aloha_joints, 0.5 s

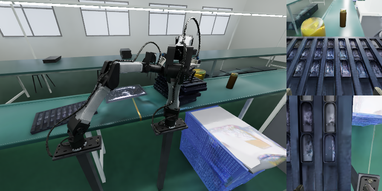R joints -38 70 78 -83 16 43, 150 -425 235, 4 -37 -93, -99 -12 1, 69. L joints -58 139 129 -6 23 8, 307 -372 246, 13 -96 -25, -99 -13 -3, 93. Camera -446 49 509, 83 -25 -50, -28 -96 0
[-1.017, 2.425, 2.249, -0.097, 0.402, 0.142, 0.99, -0.657, 1.220, 1.366, -1.449, 0.273, 0.745, 0.74]

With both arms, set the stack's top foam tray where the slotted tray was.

[-1.039, 2.546, 2.386, -0.161, 0.391, 0.156, 1.00, -0.654, 1.175, 1.254, -1.345, 0.291, 0.759, 0.74]
